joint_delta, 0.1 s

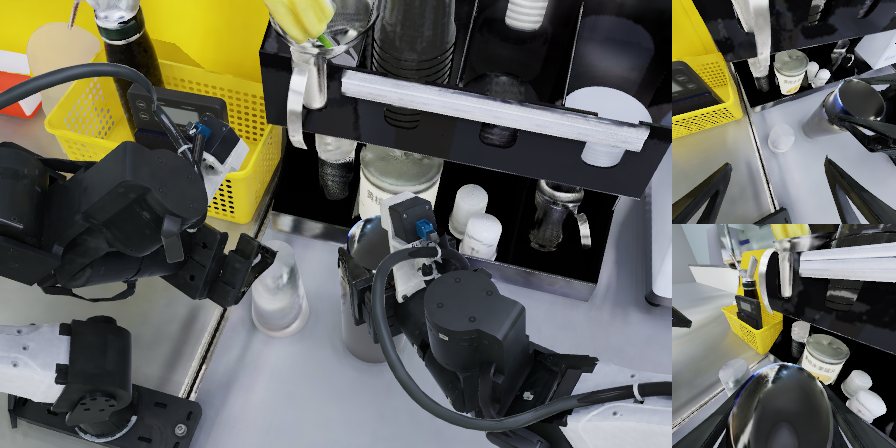R joints 71 65 18 34 30 6, 187 19 180, 74 64 -20, 65 -76 1, 65. L joints -65 32 44 -64 -27 -35, 140 158 207, 66 -31 -68, -36 -93 8, 91. Camera -212 -52 770, 57 16 -81, 28 -96 0

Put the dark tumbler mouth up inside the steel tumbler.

R500501497498500499526 L500500500500500500501
